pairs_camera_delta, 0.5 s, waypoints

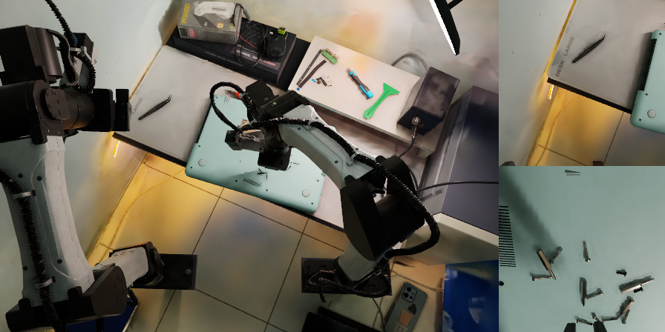R 59 -19 862, 0 31 95, 21 -93 30, 11. L -265 -102 636, 0 -17 99, 100 3 0, 94. Camera 892, 1 -30 -95

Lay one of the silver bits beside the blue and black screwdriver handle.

R: position x=-1 y=+17 z=+41 rotation rx=+0.1 ry=-0.7 rz=-1.0 grip=-1
